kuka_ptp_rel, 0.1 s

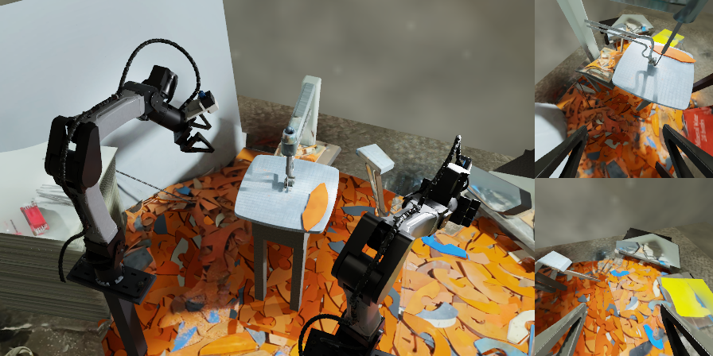R joints -20 77 50 -6 -2 -3, 387 -441 89, 81 -25 -53, -28 -96 2, 93. L joints -1 87 74 -47 41 46, 358 190 116, 38 -66 -65, -87 -50 1, 93. Camera -572 -317 1003, 67 24 -70, 35 -94 1

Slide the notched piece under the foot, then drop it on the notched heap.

END
